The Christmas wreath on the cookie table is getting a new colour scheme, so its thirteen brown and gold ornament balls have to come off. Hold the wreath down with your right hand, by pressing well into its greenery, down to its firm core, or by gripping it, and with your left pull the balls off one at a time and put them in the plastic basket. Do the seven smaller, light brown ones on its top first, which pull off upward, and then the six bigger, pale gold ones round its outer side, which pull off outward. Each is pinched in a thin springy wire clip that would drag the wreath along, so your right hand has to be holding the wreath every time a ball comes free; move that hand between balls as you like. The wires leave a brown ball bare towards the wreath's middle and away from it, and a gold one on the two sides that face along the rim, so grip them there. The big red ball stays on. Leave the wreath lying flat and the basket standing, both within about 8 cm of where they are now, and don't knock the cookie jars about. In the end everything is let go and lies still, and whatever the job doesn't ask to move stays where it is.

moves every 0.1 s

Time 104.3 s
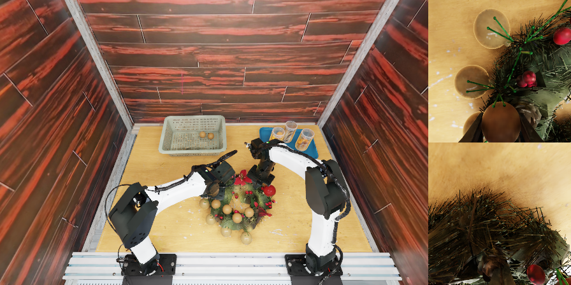C550 R545709355485597482579501439000 L497704348504595532599501484037

R504532501499499496500 L501498501501500500495
R504532501499499496500 L501498501500500500495
R504532501499499496500 L501489501500500500495
R504532501499499496500 L501480501500500500505
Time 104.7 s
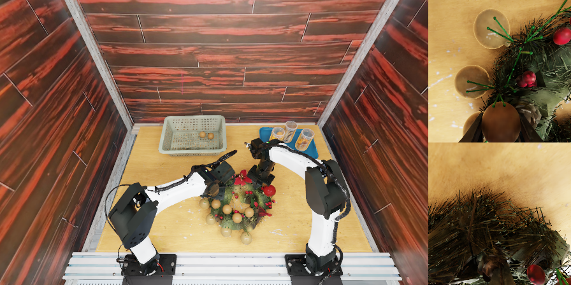C550 R545709355485597482579501439000 L497704348504595532599501484037

R504532501499499496500 L501466502
R504532501499499496500 L499453505502499500500
R504532501499499496500 L491447518504498500500
R504532501499499496500 L480450528504497501500
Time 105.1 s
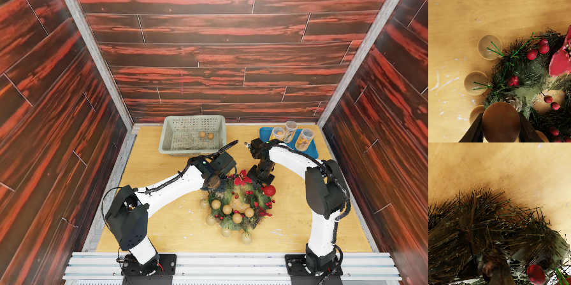C550 R545709355485597482579501439000 L498690352508593536599498484037

R504532501499499496500 L470470536503495504500
R504532501499499496500 L468487537502496506500
R504532501499499496500 L471499536502497506500
R504532501499499496500 L481504527501499506500
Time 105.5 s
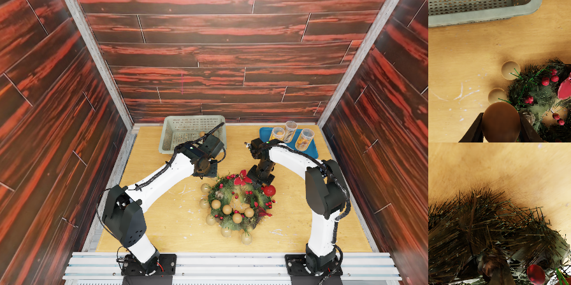C550 R545709355485597482579501439000 L489682363505592540600499491037

R504532501499499496500 L483506531501499505500
R504532501499499496500 L484506537503498505500
R504532501499499496500 L480505545504497504500
R504532501499499496500 L485505538504497503500
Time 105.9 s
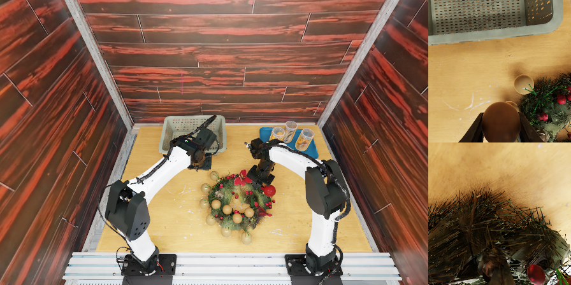C550 R545709355485597482579501439000 L483682372501591542600501494037

R504532501499499496500 L485505538505498503500
R504532501499499496500 L485505541505498503500
R504532501499499496500 L481505548506496503500
R504532501499499496500 L484505541505497503500
